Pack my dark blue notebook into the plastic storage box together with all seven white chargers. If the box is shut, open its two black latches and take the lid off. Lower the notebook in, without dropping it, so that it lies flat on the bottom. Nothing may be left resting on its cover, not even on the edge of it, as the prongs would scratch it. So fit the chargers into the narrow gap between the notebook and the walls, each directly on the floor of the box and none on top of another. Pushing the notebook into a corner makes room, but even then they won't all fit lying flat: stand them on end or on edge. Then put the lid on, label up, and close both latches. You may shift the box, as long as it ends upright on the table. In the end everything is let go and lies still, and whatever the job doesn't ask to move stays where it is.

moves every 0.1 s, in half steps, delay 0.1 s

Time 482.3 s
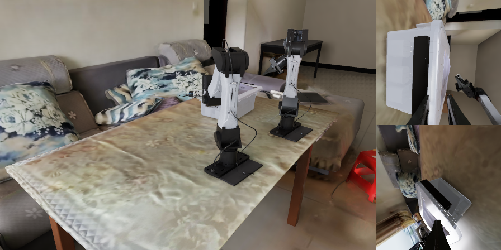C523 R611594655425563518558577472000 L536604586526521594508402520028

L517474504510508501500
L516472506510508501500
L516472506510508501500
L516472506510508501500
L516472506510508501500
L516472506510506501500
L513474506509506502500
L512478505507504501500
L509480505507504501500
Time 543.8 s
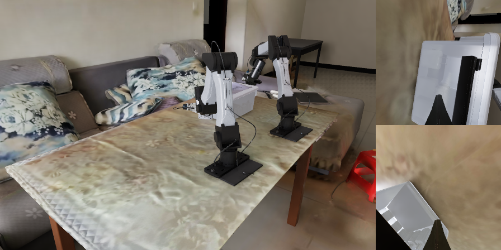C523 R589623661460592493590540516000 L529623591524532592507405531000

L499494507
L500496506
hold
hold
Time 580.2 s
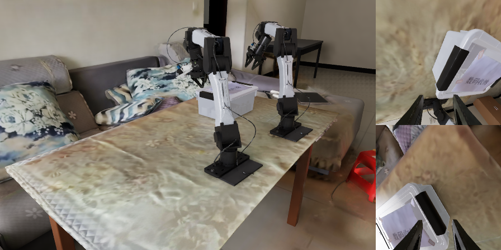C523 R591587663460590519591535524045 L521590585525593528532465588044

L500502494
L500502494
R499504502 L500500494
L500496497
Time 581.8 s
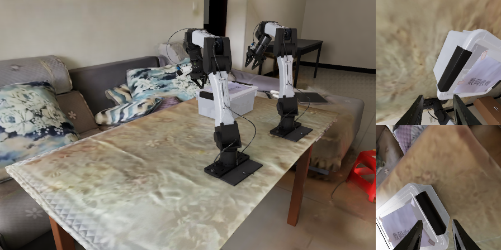C523 R591587663460590519591535524045 L521592584525593527532466589044

R499504502 L501492498
done
